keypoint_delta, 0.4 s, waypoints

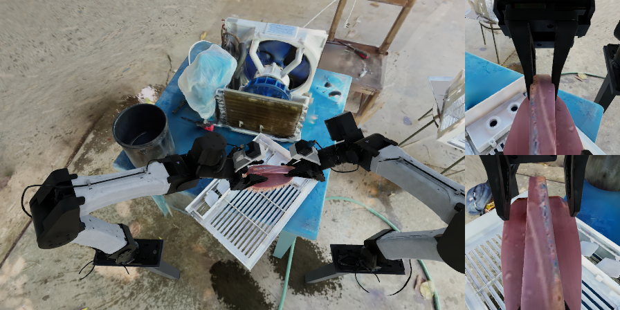R 153 665 335, -86 51 -9, -9 2 100, 21. L 73 642 324, 91 40 14, 14 1 -99, 52. Camera 872, -1 86 50, 100 1 0

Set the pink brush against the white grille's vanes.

R500500500498500521502500480 L500500500494500542506501458
